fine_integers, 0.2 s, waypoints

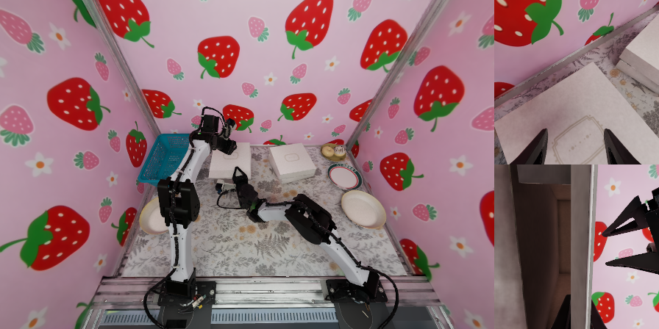R 470 132 126, 97 23 6, -6 2 100, 14. L 573 166 196, 59 -41 -70, -58 -82 -1, 56. Camera -51 89 798, 64 -1 -77, -1 -100 0
46973,13243,12624,10287,13401,13822,1427,57276,16553,19551,25736,-8250,10979,5622

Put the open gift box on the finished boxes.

45755,12641,12862,10448,13705,13640,2317,57464,16418,14777,26169,-8961,9548,5713
